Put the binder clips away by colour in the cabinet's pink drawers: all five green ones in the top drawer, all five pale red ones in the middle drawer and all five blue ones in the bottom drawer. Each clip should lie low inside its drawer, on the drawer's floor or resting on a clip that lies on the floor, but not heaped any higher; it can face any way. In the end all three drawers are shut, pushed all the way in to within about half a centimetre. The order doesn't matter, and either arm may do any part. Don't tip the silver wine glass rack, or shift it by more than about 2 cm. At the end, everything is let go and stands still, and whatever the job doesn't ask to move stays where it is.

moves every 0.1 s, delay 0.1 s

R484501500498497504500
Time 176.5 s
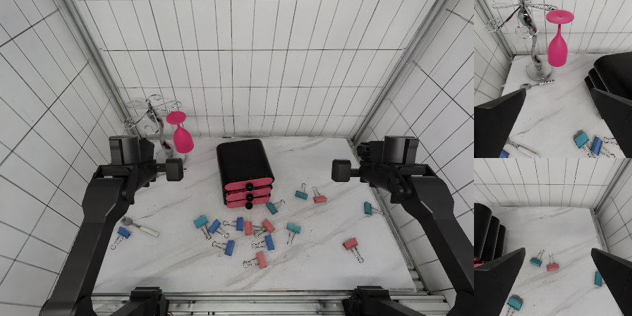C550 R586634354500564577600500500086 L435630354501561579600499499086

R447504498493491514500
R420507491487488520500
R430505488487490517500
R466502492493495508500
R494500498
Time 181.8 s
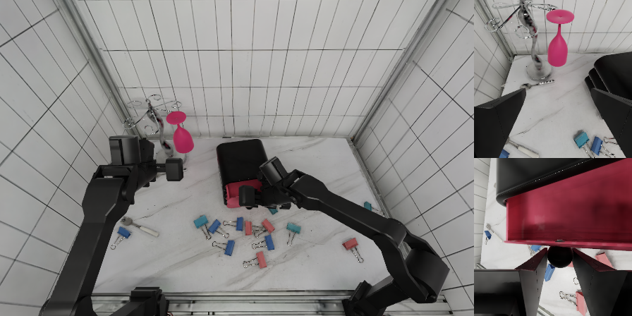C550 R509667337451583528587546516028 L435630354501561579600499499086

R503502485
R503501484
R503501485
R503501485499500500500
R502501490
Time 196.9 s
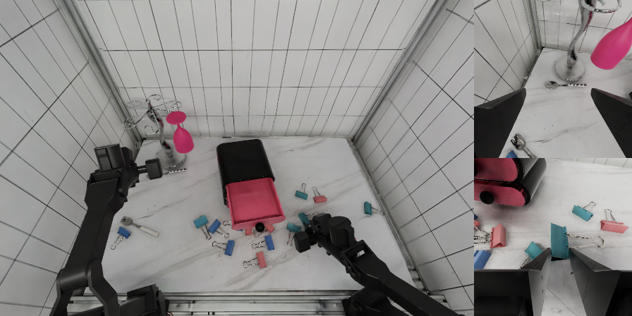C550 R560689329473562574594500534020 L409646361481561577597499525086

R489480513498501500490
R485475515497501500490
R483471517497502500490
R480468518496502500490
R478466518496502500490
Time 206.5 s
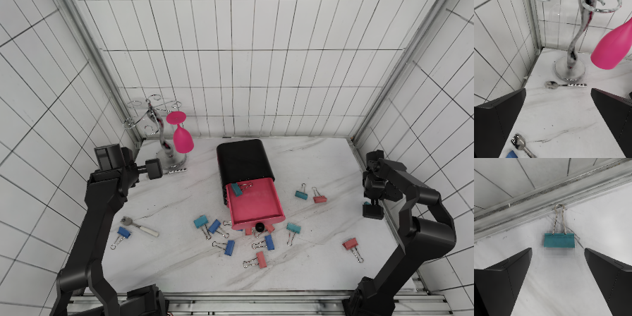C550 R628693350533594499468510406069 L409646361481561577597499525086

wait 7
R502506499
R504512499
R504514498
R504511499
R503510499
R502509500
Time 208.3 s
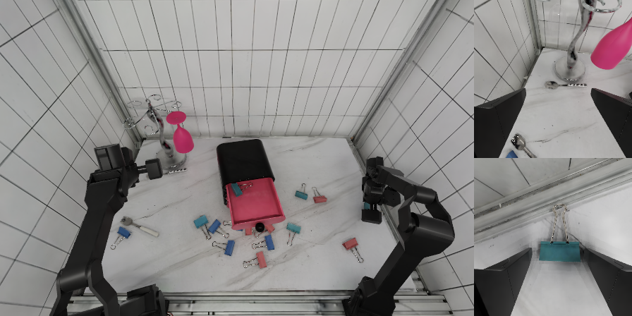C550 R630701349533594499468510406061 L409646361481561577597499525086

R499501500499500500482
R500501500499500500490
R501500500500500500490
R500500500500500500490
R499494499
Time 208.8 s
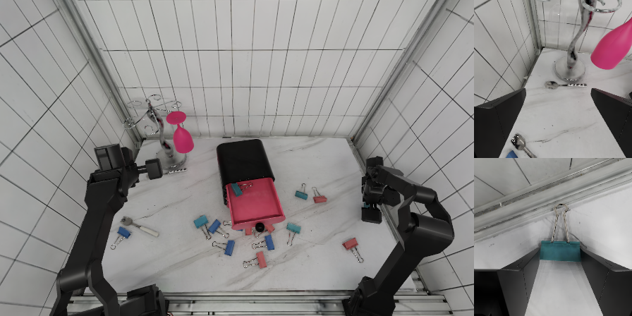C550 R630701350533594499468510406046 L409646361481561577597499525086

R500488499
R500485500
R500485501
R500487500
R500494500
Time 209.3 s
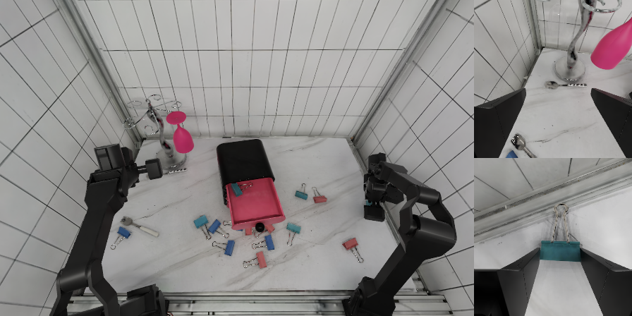C550 R630696349533594498469509406046 L409646361481561577597499525086

R500498501
hold
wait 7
R496497503500498500490
R484492509500492501490
R466484517500483501490
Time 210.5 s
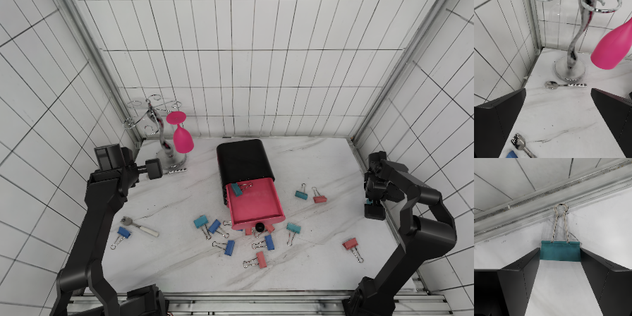C550 R629694350533594499470510405046 L409646361481561577597499525086

R448477523499475502490
R433470523498469502490
R420465520498464502490
R410461512498460502490
R404458502498457502490
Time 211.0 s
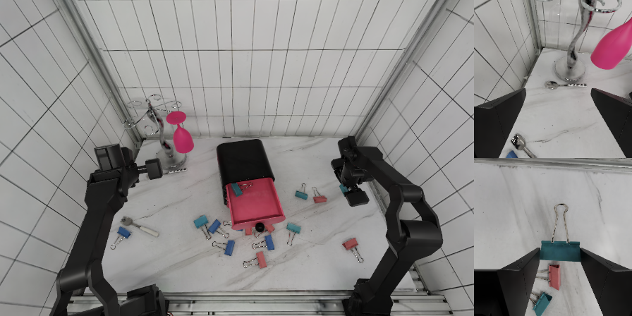C550 R598681360527596512519507402046 L409646361481561577597499525086

R403456489498456502490
R406458477498457502490
R414459468499458501490
R424463462499461501490
R438467459499465501490
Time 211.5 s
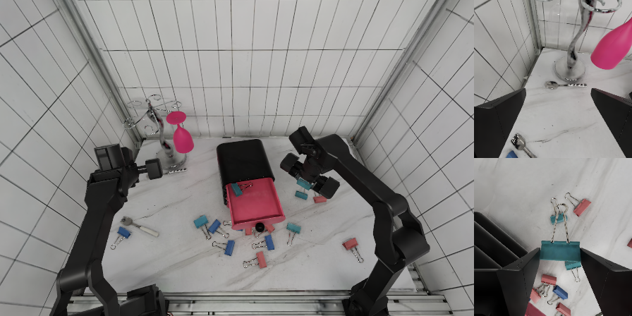C550 R552660352510597523580506441046 L409646361481561577597499525086

R452473462499471501490
R467480469500479500490
R481488481500488500490
R494495492500495500490
hold
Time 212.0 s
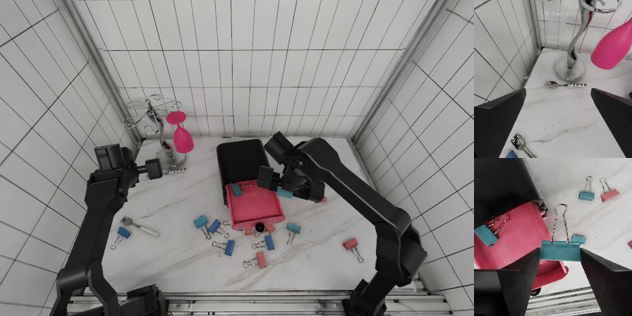C550 R534649337500597523597506475046 L409646361481561577597499525086

hold
hold
hold
R484502495500493500490
R449507481500476501490
R424511466500463501490
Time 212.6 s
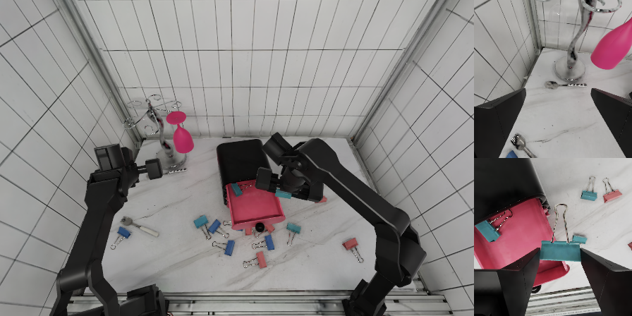C550 R530650335498597523598506483046 L409646361481561577597499525086

R434511466500468501490
R470506483500485500490
R494501497
hold
hold
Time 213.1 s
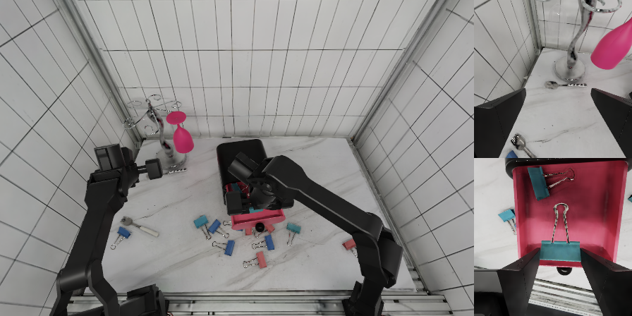C550 R510653326489597520598508517046 L409646361481561577597499525086

hold
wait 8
R500506500
R500512501
R500516500
R499516499
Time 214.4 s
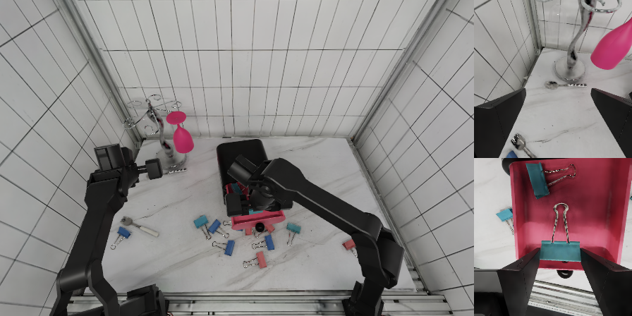C550 R510656326489597520598507517046 L409646361481561577597499525086

R499515500
R499514501
R500515500
R500511499
R500508500
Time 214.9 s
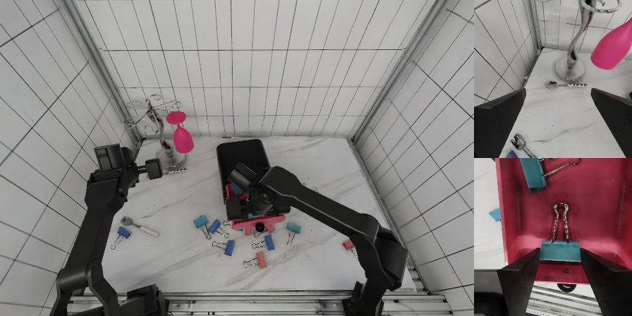C550 R510664326489597520598507517046 L409646361481561577597499525086

R500507500
R500505500500500500514
R500502499499500500512
R500499500500500501508
hold
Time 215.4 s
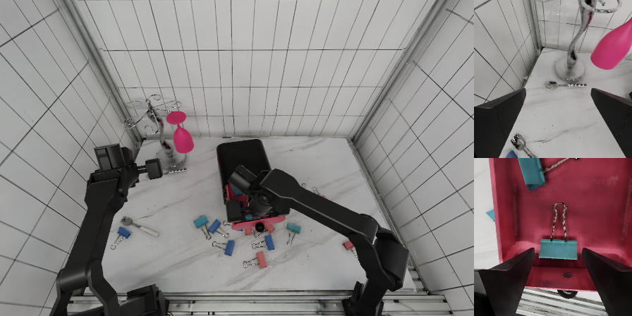C550 R510665326489597520598508517058 L409646361481561577597499525086

R501493500
R500488499
R500485499
R501486500
R501486500
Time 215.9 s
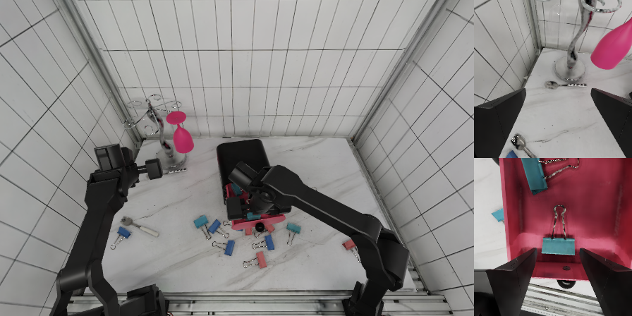C550 R510661326488597520598508517055 L409646361481561577597499525086

R500486500
R500487499500500500512
R500486500500500500512
R500491500500500499505
R500497500
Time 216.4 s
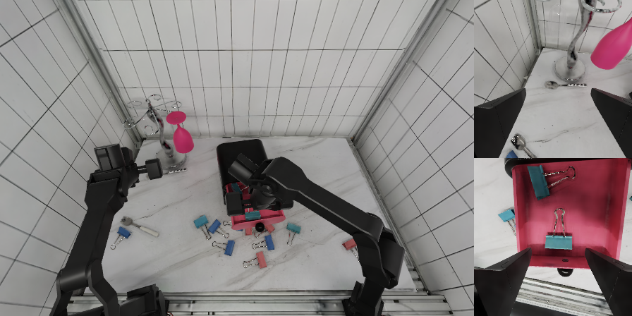C550 R510654326489597520598508517068 L409646361481561577597499525086

hold
hold
hold
L492497495502498501500
L471487481508491502500
L450479461513483505500
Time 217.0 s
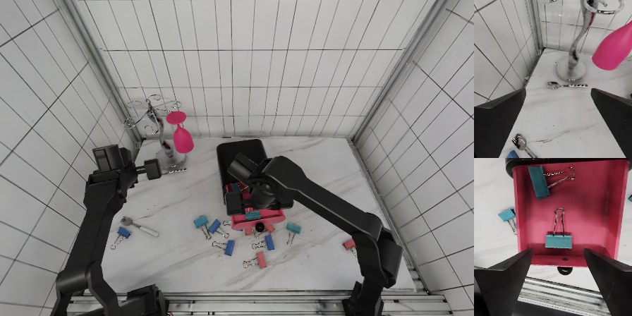C550 R510654325489597520598507517067 L406645359478559578596499528086

L440474444517477507500
L444476437518476509500
L457480442515479509500
L475488461509486507500
L491496483504494503500
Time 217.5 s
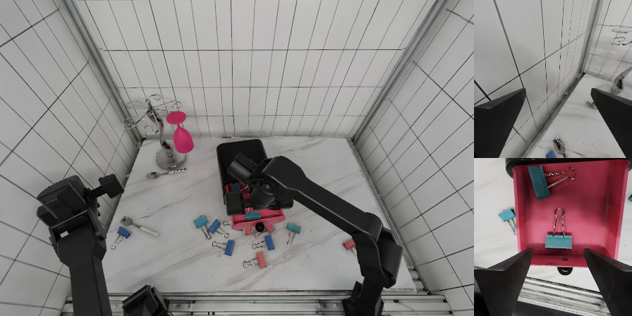C550 R510654325489597520598507517067 L382633333444533576581500559086

L498500496
hold
hold
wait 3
R497500501500499502500
R489498503502498504500
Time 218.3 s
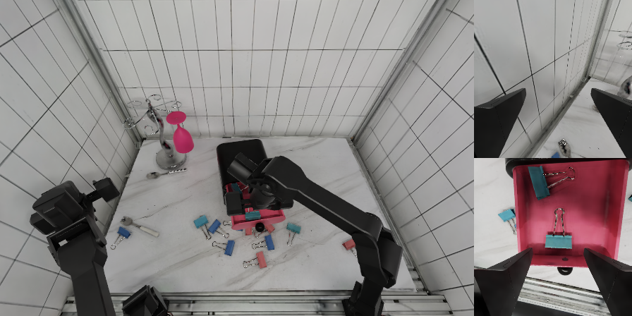C550 R510654325489597520598508517067 L380633331441530575578500562086

R478494507505497508500
R468488509508496513500
R459484511510495516500
R452478510512493519500
R448471508513493521500
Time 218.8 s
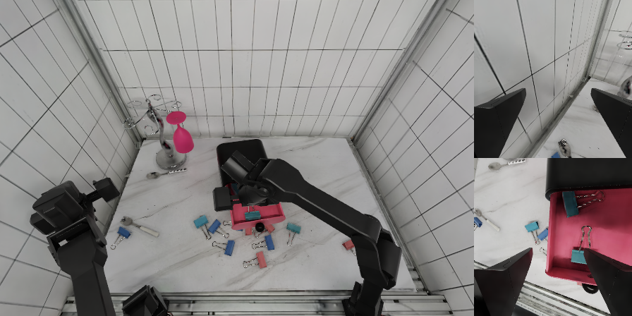C550 R495649329469590530594524524067 L380633331441530575578500562086

R446464506514492523500
R446458502515492524500
R448453498515491524500
R452450494514491524500
R458446491514492524500
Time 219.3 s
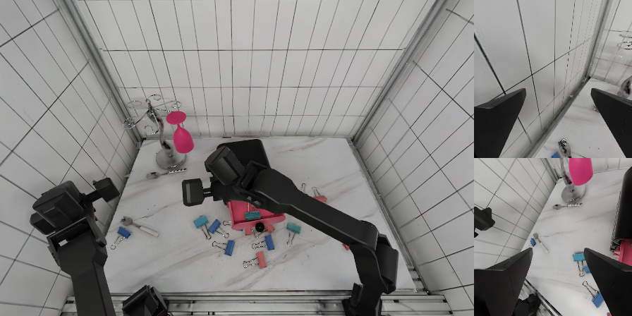C550 R468631331433561542574550546067 L380633331441530575578500562086

R464447488513492523500
R471450487512493521500
R478456486510494518500
R484464488508495515500
R489472490506496511500
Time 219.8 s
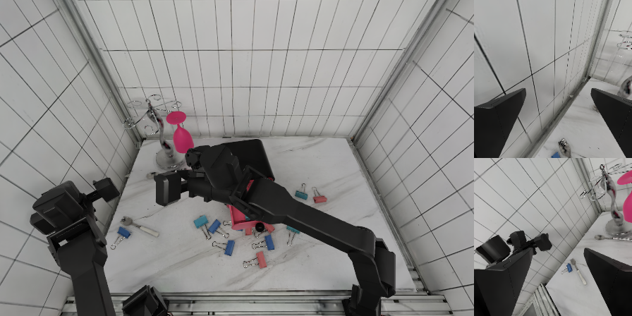C550 R452607325412524541546561564067 L380633331441530575578500562086

R494484494504497507500
R498493498502499503500
hold
hold
hold
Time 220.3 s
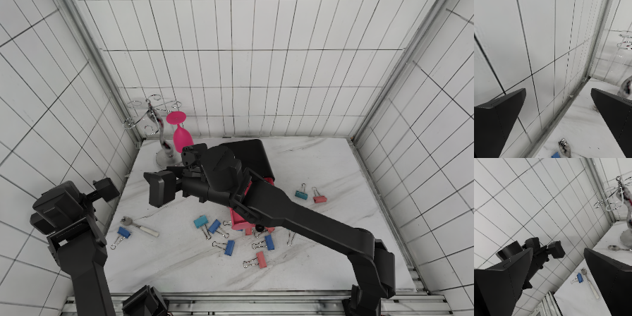C550 R449601323409514539539562569067 L380633331441530575578500562086

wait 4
R494521505498502494500
R484576515493506481500
R482642527488512464500
R490608518491509473500
R504622513492510468500
R519642511492511460500
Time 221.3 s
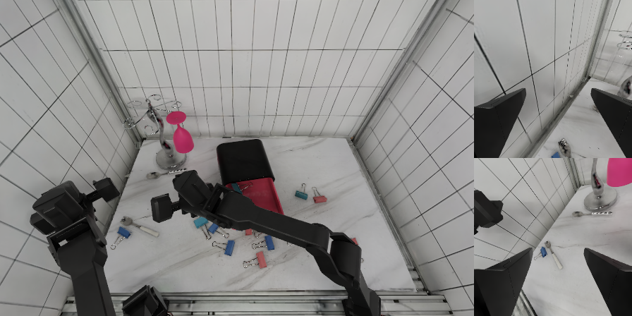C550 R446645330427552545568548555067 L380633331441530575578500562086

R518610506494508469500
R524589501496505474500
R520556501498504482500
R515538500499503487500
R506513499499501495500
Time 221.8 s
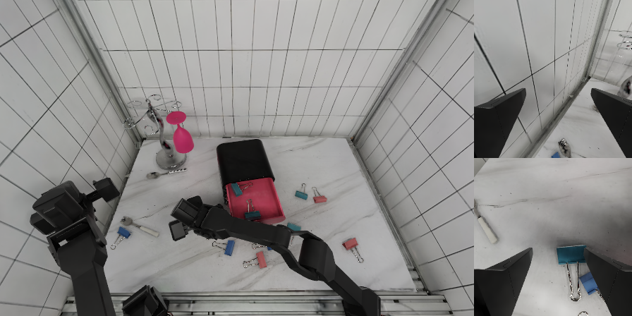C550 R457692332466582546589512544067 L380633331441530575578500562086

R498496500
hold
hold
R500501500499499498500
R504502501498497494500
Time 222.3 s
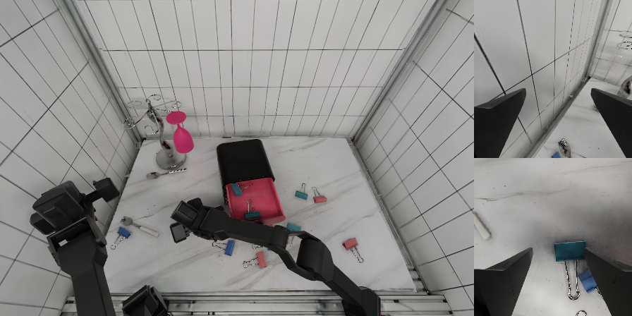C550 R457692331467582546589511544067 L380633331441530575578500562086

R507504500496494490500
R510506500494492487500
R511505499494493488500
R508503498496495492500
R503501499498498497500
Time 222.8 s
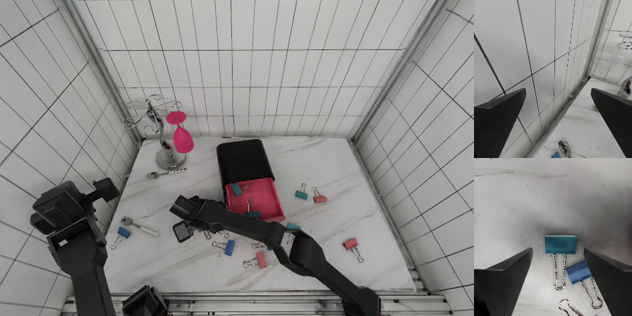C550 R461694331477590537585500552067 L380633331441530575578500562086

hold
hold
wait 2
R499506502
R498511504
R498513506500501500500
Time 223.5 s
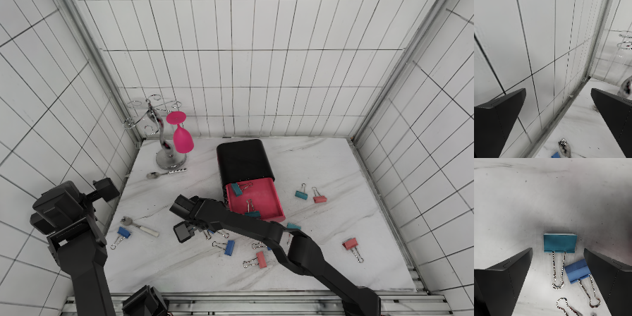C550 R462695332478591535585500553067 L380633331441530575578500562086

R499512506
R498510505
R498508504
R499505503
R499505503
